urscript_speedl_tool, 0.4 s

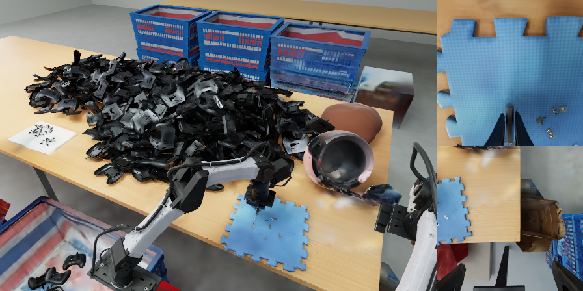R 427 553 391, 22 88 43, 89 1 -47, 92. L 149 814 690, 6 98 18, 93 1 -36, 9. Camera 855, 0 60 80, 100 0 0

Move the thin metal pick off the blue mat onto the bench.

speedl(in_tool([0.000, 0.000, 0.000, 0.00, 0.00, 0.00]), a=5) # right
rq_move(0) # right
speedl(in_tool([-0.060, -0.277, -0.035, -0.12, -0.02, 0.52]), a=5) # left
rq_move(255) # left
